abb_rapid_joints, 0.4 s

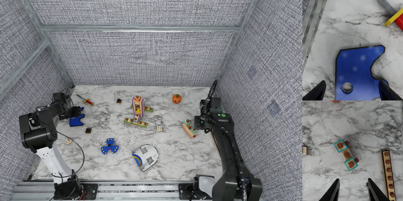R joints -6 68 62 -55 -3 -5, 289 -326 176, 47 -1 -88, -2 -100 0, 44. L joints 20 115 75 -22 2 4, 448 458 29, 45 13 -88, 26 -96 -1, 84. Camera -128 -60 869, 64 -1 -77, 0 -100 1
T_ROB_R: MoveAbsJ [-6.2,68.4,62.0,-55.1,-2.7,-4.6], vmax, fine, tool0;
T_ROB_R: g_MoveTo 44.4;
T_ROB_L: MoveAbsJ [20.1,115.3,75.4,-21.8,2.1,3.9], vmax, fine, tool0;
T_ROB_L: g_MoveTo 83.7;

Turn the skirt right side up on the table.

T_ROB_R: g_MoveTo 44.6;
T_ROB_L: MoveAbsJ [19.8,117.7,77.0,-19.2,2.3,4.0], vmax, fine, tool0;
T_ROB_L: g_MoveTo 84.2;
